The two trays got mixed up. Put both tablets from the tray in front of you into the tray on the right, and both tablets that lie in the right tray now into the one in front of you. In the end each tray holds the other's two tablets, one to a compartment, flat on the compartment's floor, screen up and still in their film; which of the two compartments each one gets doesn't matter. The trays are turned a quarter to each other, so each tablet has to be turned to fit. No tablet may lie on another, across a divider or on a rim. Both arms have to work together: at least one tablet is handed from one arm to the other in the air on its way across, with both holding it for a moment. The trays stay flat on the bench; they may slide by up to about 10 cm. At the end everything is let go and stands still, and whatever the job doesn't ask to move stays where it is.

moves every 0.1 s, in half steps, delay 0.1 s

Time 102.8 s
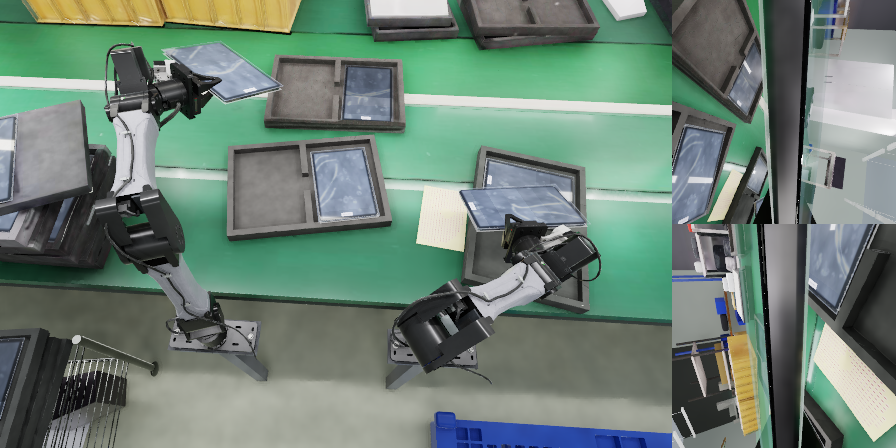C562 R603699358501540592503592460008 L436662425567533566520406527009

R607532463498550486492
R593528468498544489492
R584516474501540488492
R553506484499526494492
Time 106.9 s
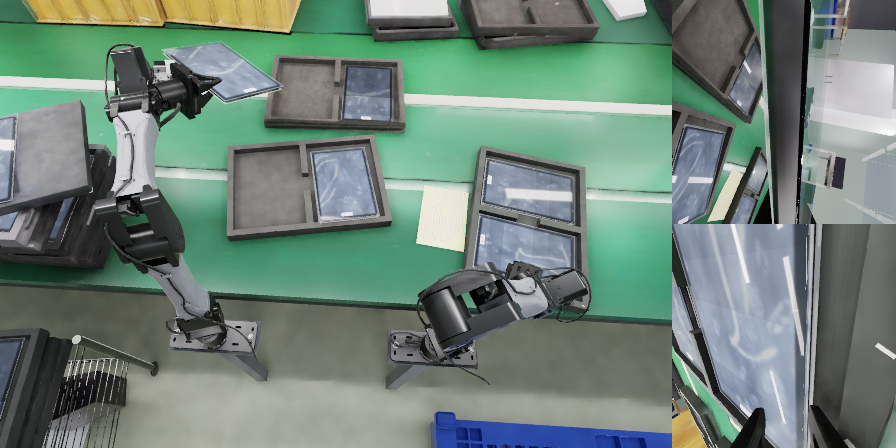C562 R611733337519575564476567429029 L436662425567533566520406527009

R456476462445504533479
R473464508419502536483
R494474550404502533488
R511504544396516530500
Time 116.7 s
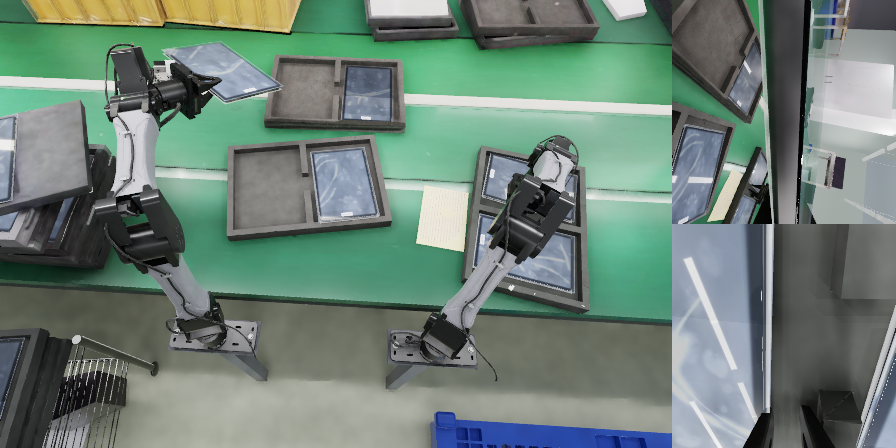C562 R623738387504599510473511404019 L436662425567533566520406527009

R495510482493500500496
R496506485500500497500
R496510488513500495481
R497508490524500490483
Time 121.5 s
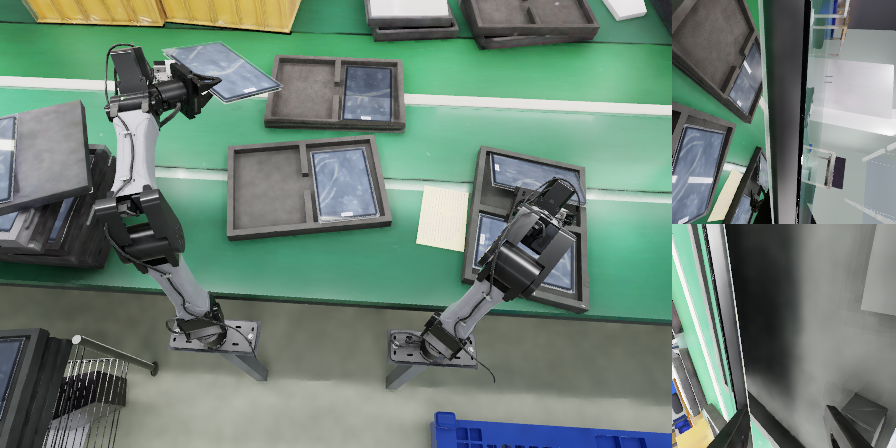C562 R626729388522569569482573434054 L436662425567533566520406527009

R497484522506498499513
R496484524503498500519
R496484527502498501513
R496488527499498502517
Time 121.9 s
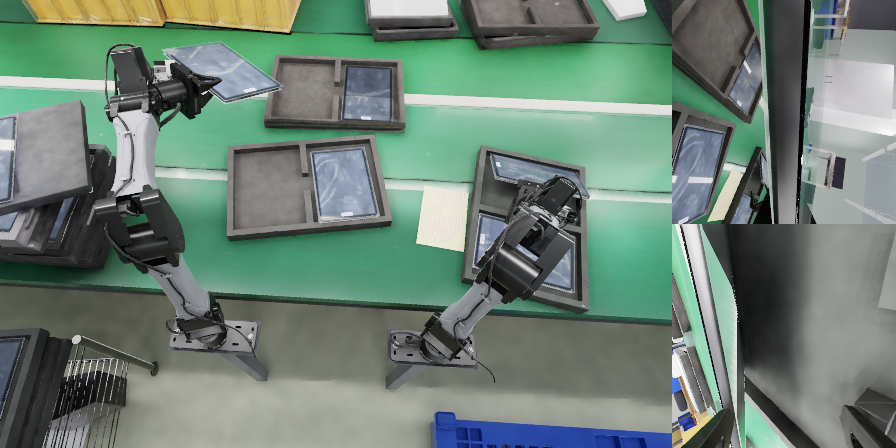C562 R626726389523567571482574435077 L436662425567533566520406527009

R497492525499498502511
R495502521496500502507
R495512518495500504500
R496512519
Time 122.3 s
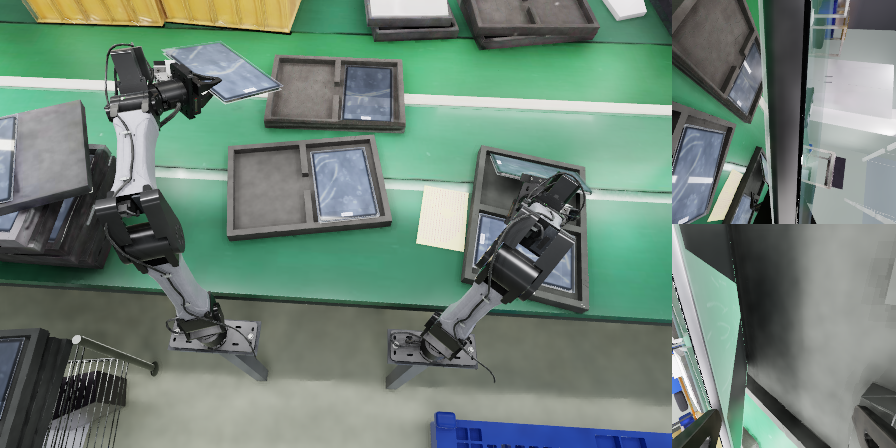C562 R626725389522568570481573435090 L436662425567533566520406527009

R496512519
R496512519
R496512519
R498512520
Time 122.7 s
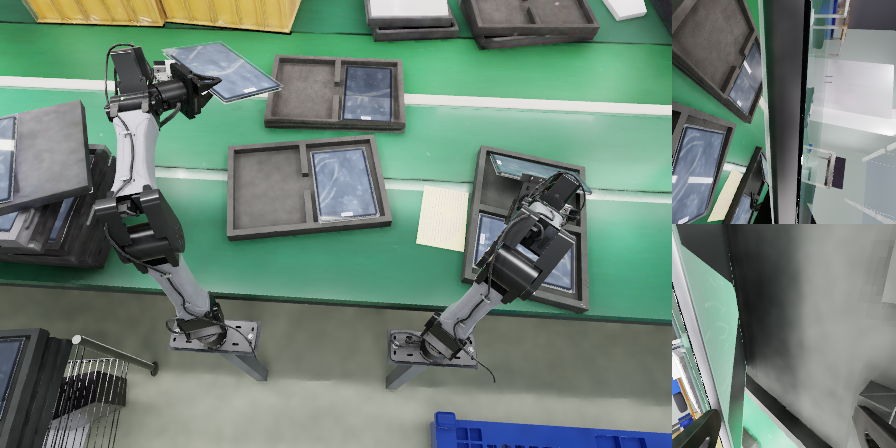C562 R626725389521569569480573434090 L436662425567533566520406527009

R496512519
R496512519
R496512519
R496512519
R498510520
R498510520
R496512519
R498512520
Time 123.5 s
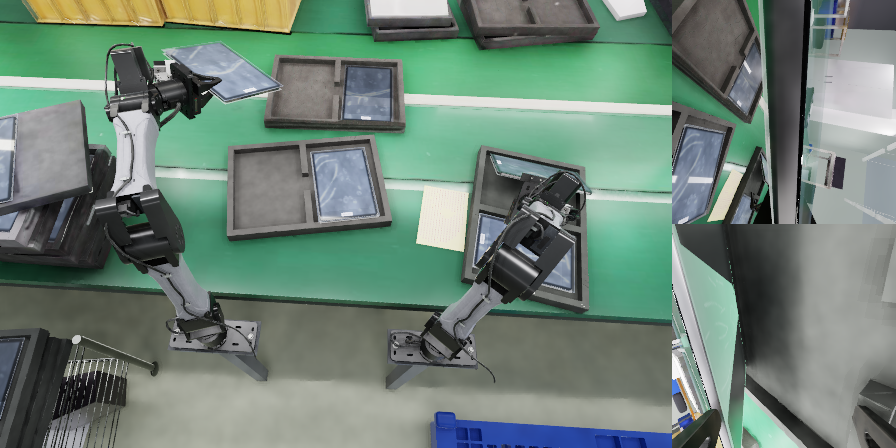C562 R626725389521569569480572434090 L436662425567533566520406527009

R498512520
R513478541519496487500
R528444561540492474500
R525450569544490475500
R518464569544490479500
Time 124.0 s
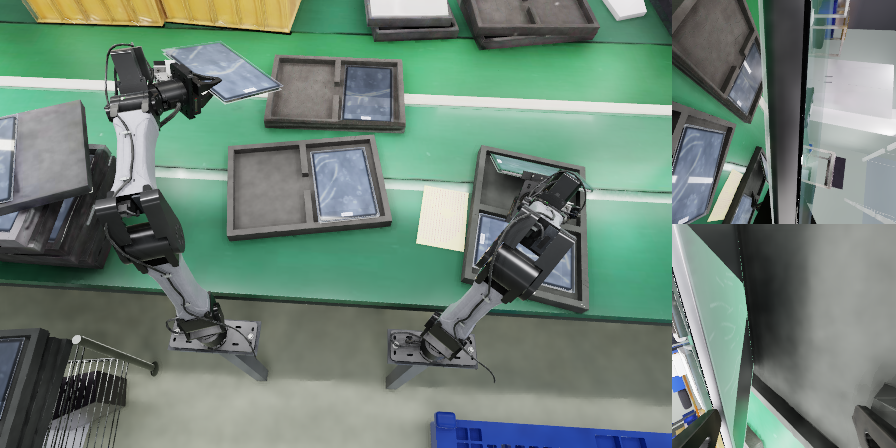C562 R627722392522564574483577438090 L436662425567533566520406527009

R507488546531494490500
R504498532523498494500
R503502527520500497500
R503506524517502497500
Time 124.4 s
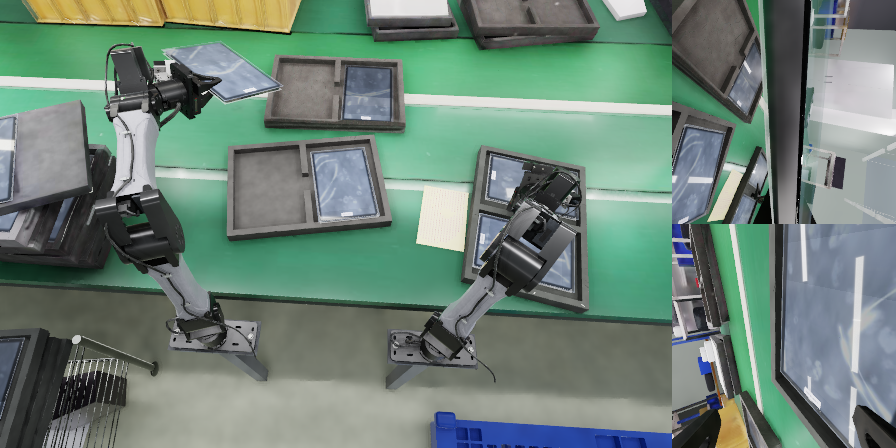C562 R628720400523551583490586450091 L436662425567533566520406527009

R500524514510502502500
R498540506505504506500
R497550500499504512500
R495552497495504514500
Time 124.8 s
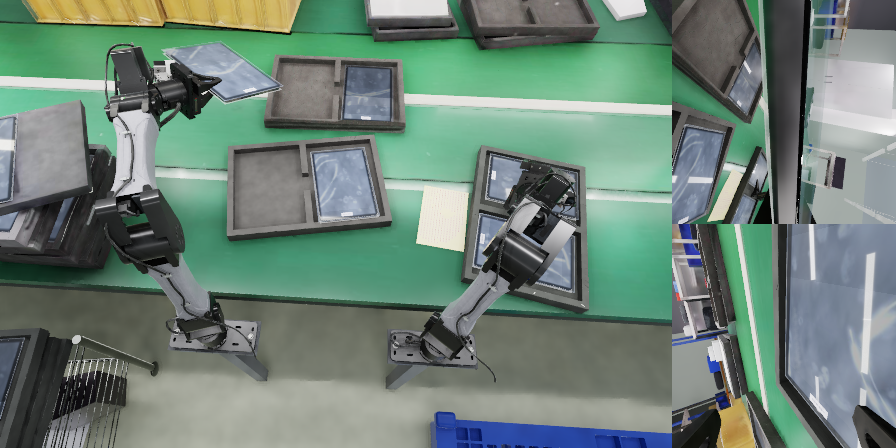C562 R628723403523548585488588454091 L436662425567533566520406527009

R506506499502506504500
R517460500509506494500
R520448507511506491500
R524442512512506489500
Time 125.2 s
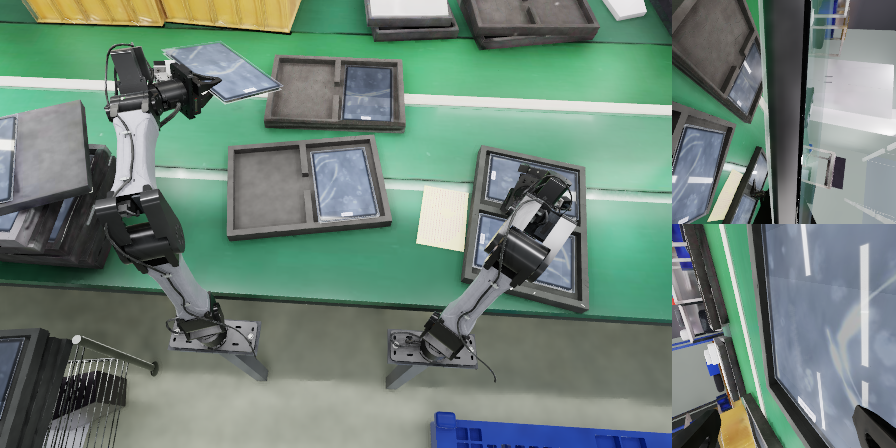C562 R628726403522550584484587453091 L436662425567533566520406527009

R524442512512506489500
R522444511512504489500
R518452505510504490500
R517456504510504490500
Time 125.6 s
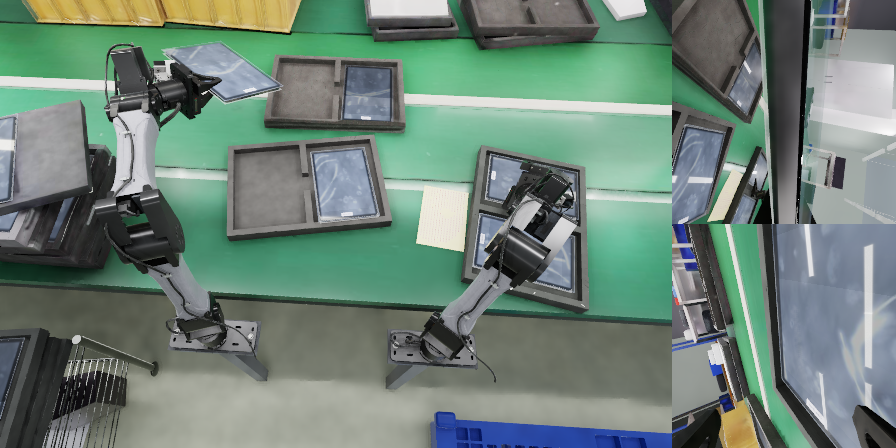C562 R629725404522549584484587454091 L436662425567533566520406527009

R517456504510504490500
R517456504510504490500
R517456504510504490500
R517456504510504490500
R517458504510504490500
R515462503509504491500
R512472501505504493500
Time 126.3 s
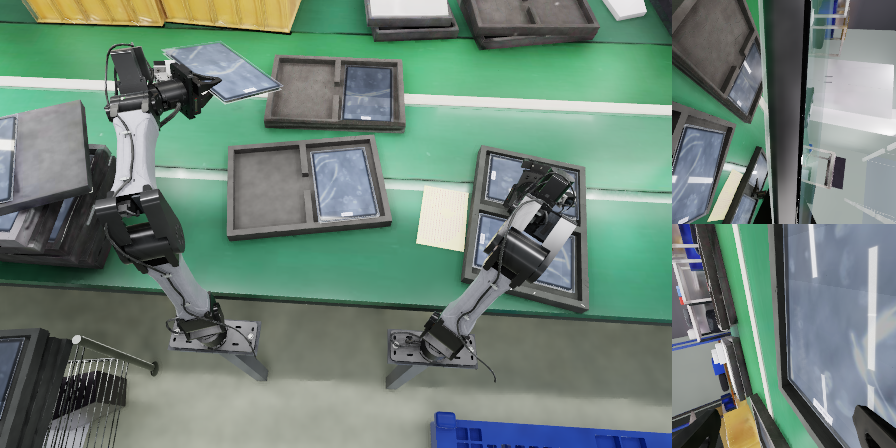C562 R629722404523546586486589456091 L436662425567533566520406527009

R510486500
R508490499
R508492499
R507492497
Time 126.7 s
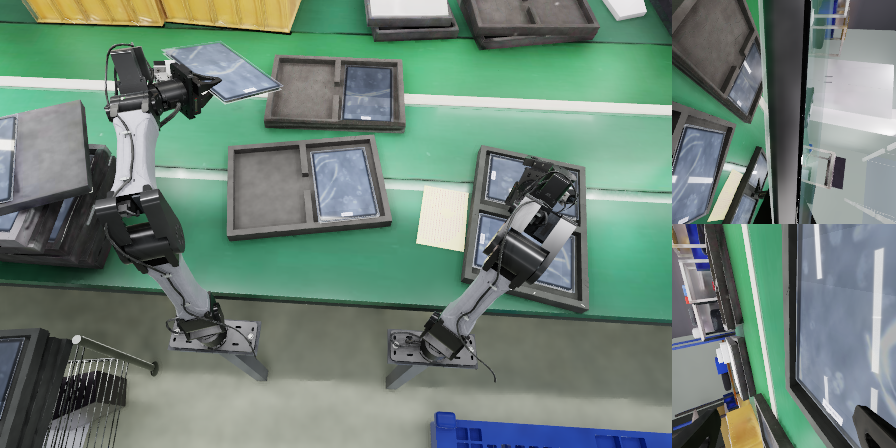C562 R630720405524545586487589457091 L436662425567533566520406527009

R507492497
R507492497
R507492497
R507492497
R506494499
R504496498
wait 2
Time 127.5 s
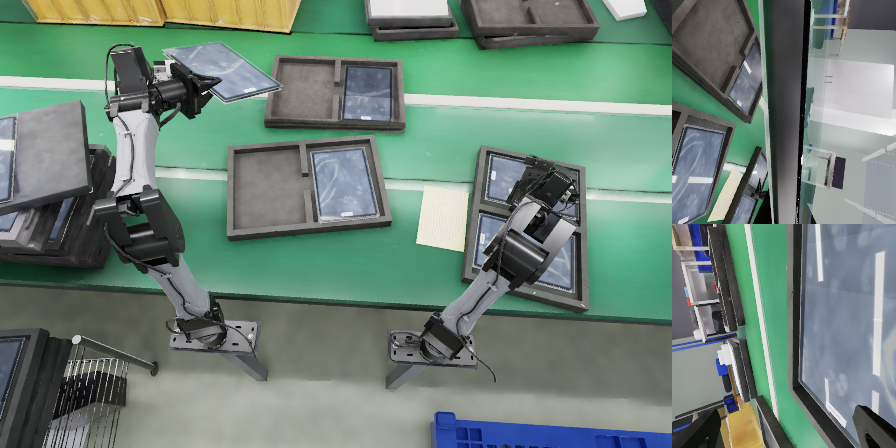C562 R630719405525544586487590458091 L436662425567533566520406527009

hold
R500494486484504501488
R501486471470508501488
R494498457451506507469
R485522445434502514475
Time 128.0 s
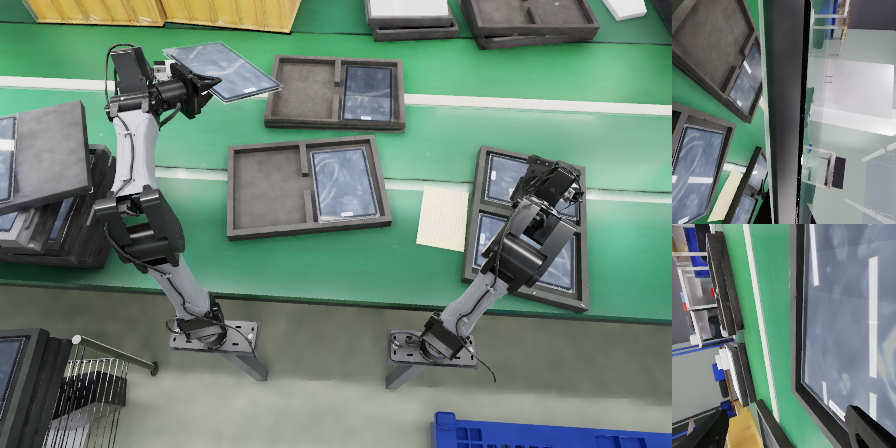C562 R632715404528548583486588454073 L436662425567533566520406527009

R469588432413498527465
R456642420398496538477
R447658412392494542474
R443662404389494544485
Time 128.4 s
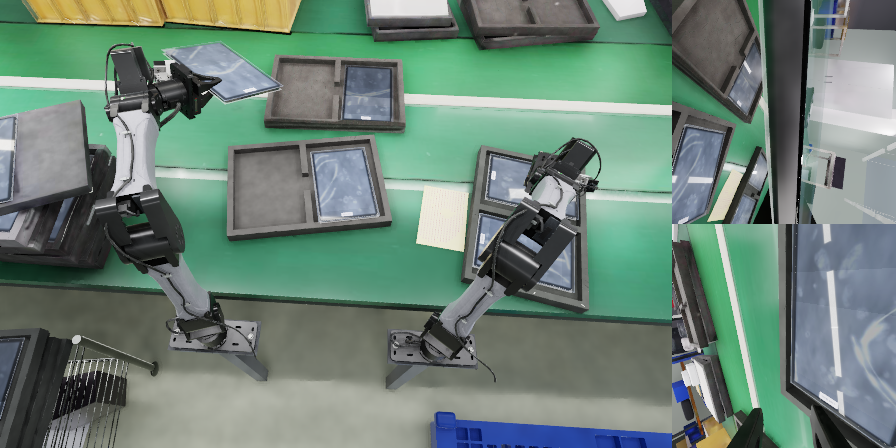C562 R633711400528569567482572433030 L436662425567533566520406527009

R439646396391494543482
R438622393394494540489
R442604398406496537488
R444596399415498533494
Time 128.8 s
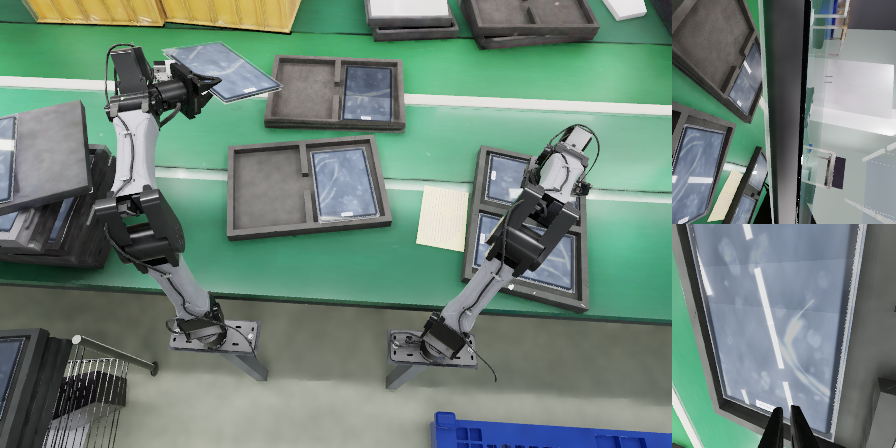C562 R631723395517592535474539411003 L436662425567533566520406527009

R448596410430498529500
R455596425443498526500
R463602442456498521500
R471606455467498516500
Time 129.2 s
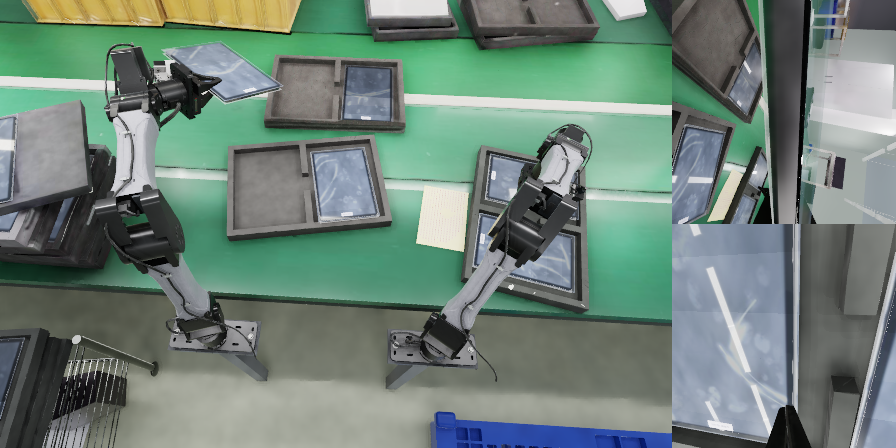C562 R628729389511598515472518406000 L436662425567533566520406527009

R473600459472498515500
R473598459475498514500
R471574465480496515514
R469550468481496516508
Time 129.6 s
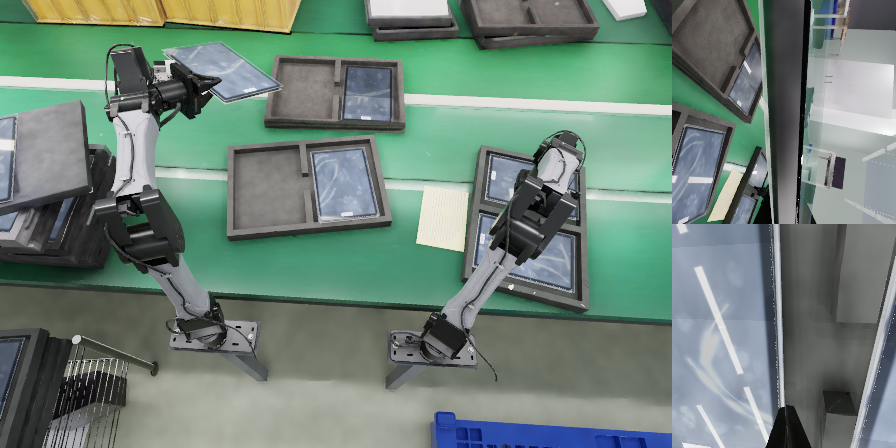C562 R627734387510599512472514405001 L436662425567533566520406527009

R469544471481496516515
R470544474481496516508
R471544475482496515516
R472544478482496515511
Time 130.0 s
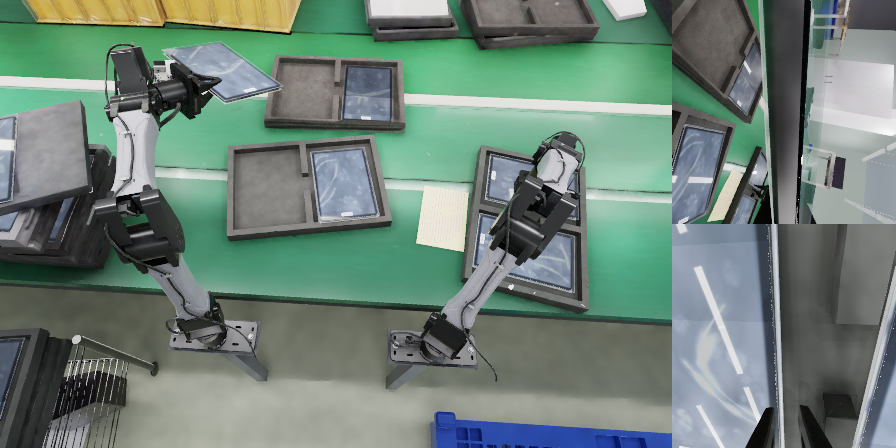C562 R627735387510599512472514405020 L436662425567533566520406527009

R472544478482496515511
R472542478482496515506
R470544477482496515500
R471544475482496515500
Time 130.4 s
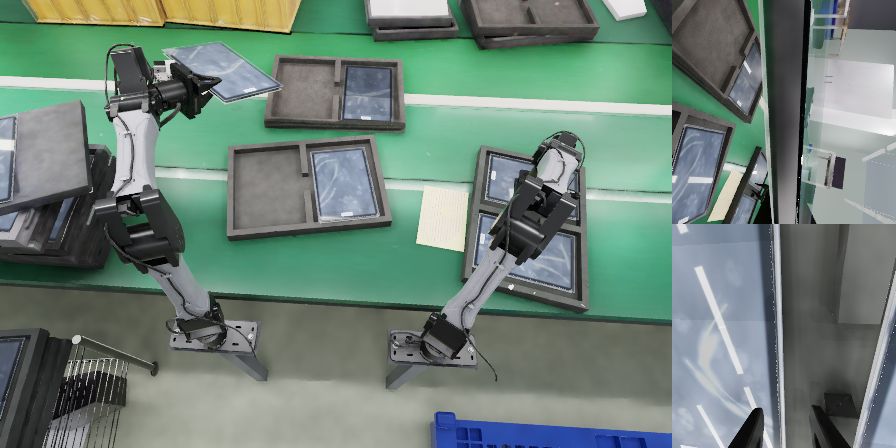C562 R627735388510599512472514405032 L436662425567533566520406527009

R472540478488496514484
R473538479495496511484
R472540480509496509475
R472538480519496504483
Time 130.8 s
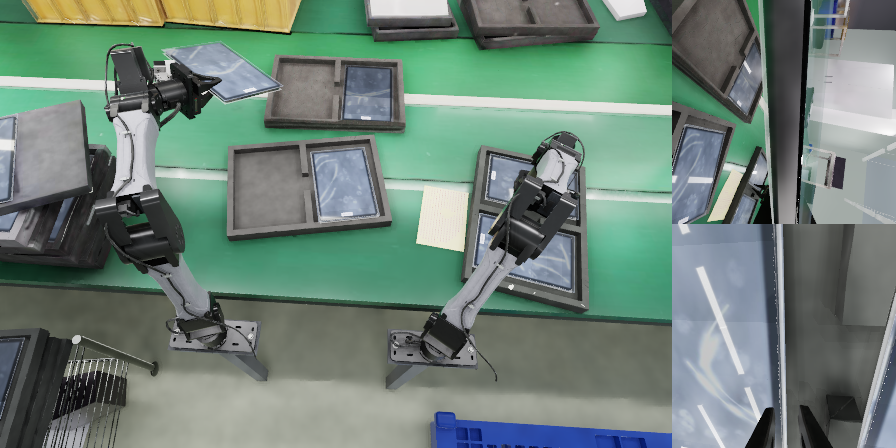C562 R627736388510599513472515405011 L436662425567533566520406527009

R476524488533496499500
R491514499543496494500
R498514506549496493500
R501518513550494491500
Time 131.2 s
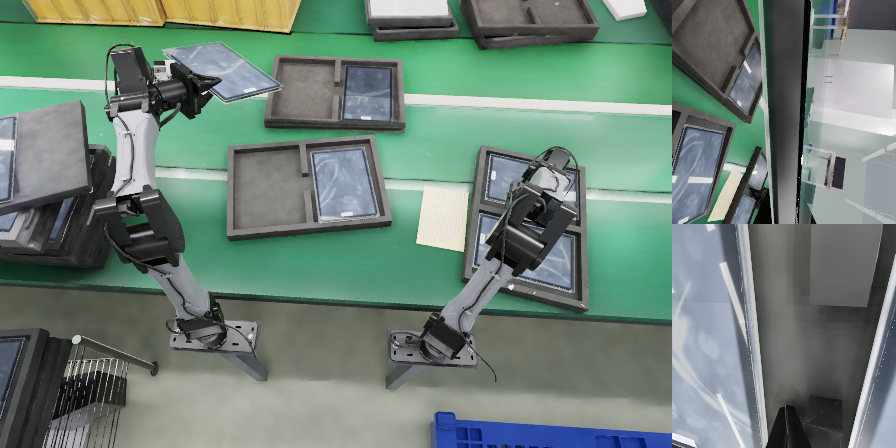C562 R624738386513595529473532409000 L436662425567533566520406527009

R501520516545494492500
R501522520538494495500
R499520519533494494500
R496516517532494496500
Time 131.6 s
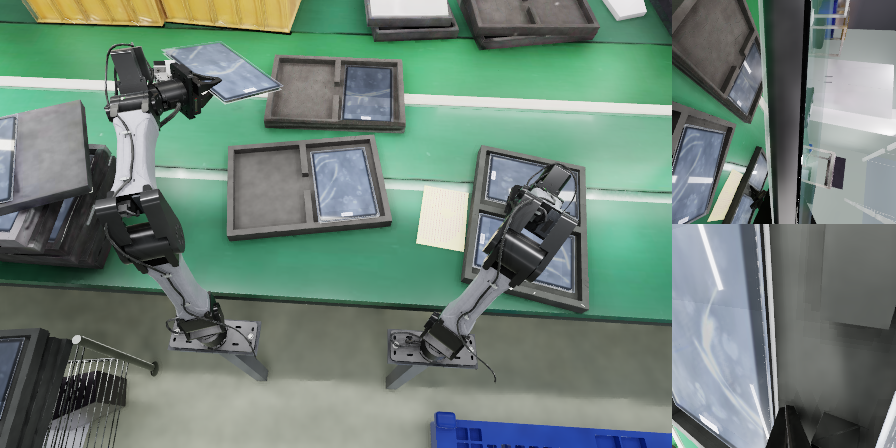C562 R625738388519585550476553418000 L436662425567533566520406527009

R494514513529494496500
R492514511526496498500
R492514511522496501500
R492516511519496501500
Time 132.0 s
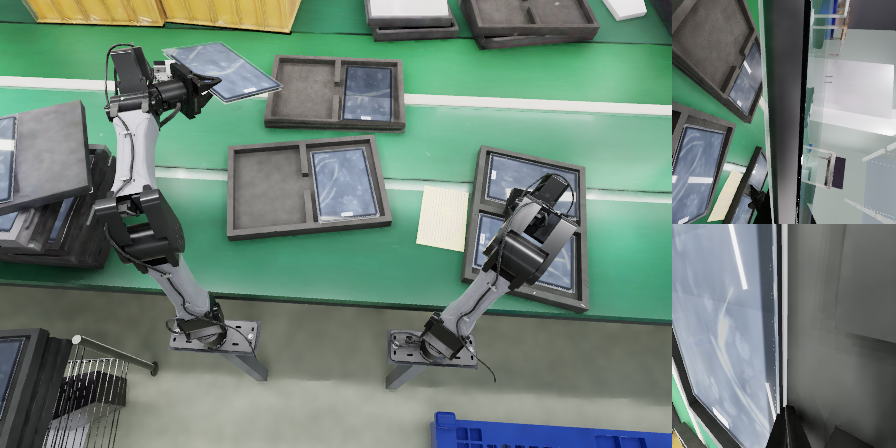C562 R626738389521577560479564426000 L436662425567533566520406527009

R493516507513496502500
R491516506510496502500
R492516504508496503500
R492516504505496503500
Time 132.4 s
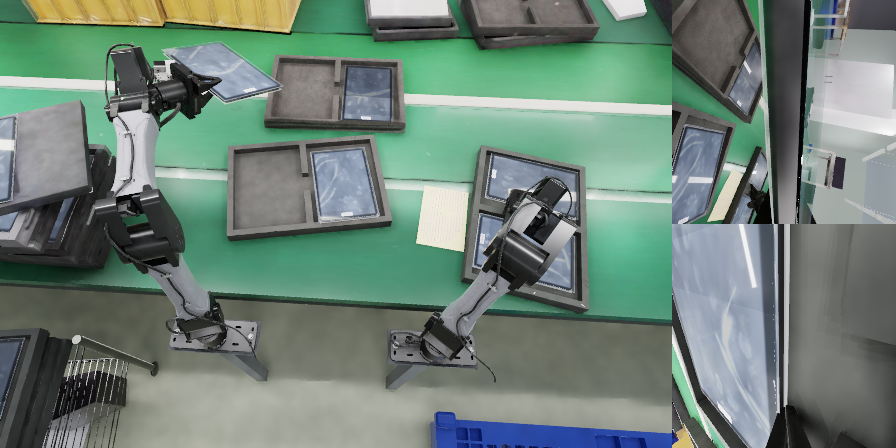C562 R626738390522574564480567429000 L436662425567533566520406527009

R492516504505496503500
R490516503505496503500
R490516503505496503500
R490516503505496503500
R492516504505496503500
R490516503505496503500
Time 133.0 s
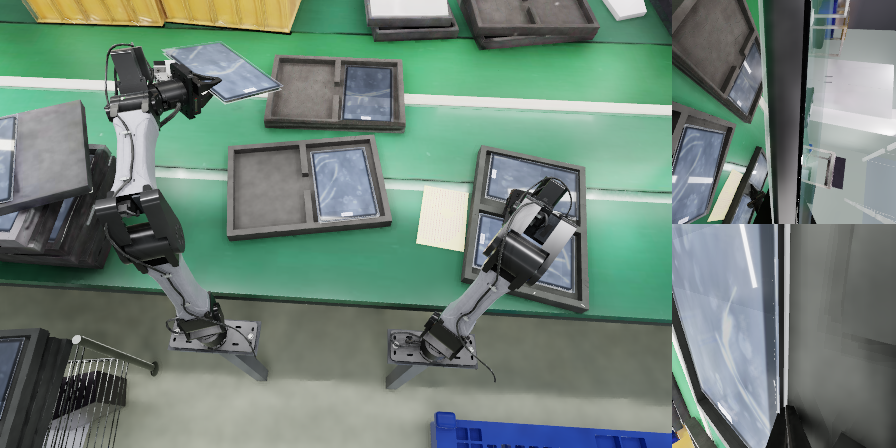C562 R626738390522574564480568429000 L436662425567533566520406527009

R490516503504496505500
R492516501
R492516501
R492516501
R490516503
R497504505503496502514
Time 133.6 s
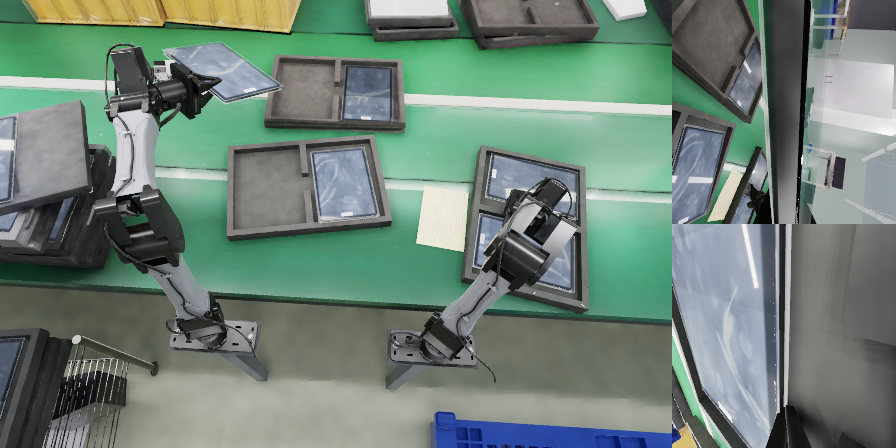C562 R626738390522573565480568430000 L436662425567533566520406527009

R503490507504496501507
R501486506504496501509
R497492505504496501500
R495490504503496500509
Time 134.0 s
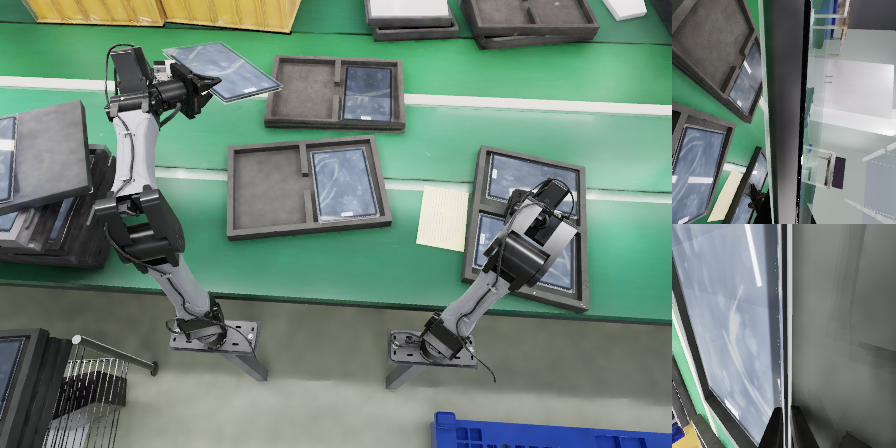C562 R627737391522571566480570431008 L436662425567533566520406527009

R492490497502496501506
R492486494502496501510
R492482494504496501508
R493482493504498501512
